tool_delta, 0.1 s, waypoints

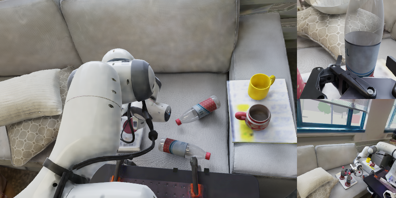R -458 966 606, -89 25 37, 40 7 91, 84. Camera 1069, -22 82 53, 97 26 0

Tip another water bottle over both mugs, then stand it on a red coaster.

R519494463499501499500
